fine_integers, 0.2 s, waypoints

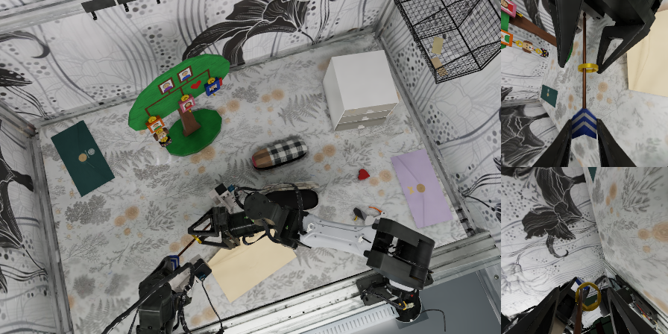R 257 152 177, 10 97 -22, -31 -18 -93, 66. L 205 232 191, 67 -19 -71, -72 -38 -58, 31. Camera 116 69 1112, 27 -9 -96, -31 -95 0
25666,15246,17667,-17561,3539,1442,6597,20533,23162,19053,-21864,15710,-10390,3126

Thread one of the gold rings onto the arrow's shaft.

25614,14839,17326,-17684,3473,1645,6564,20527,23150,19070,-21868,15713,-10399,0
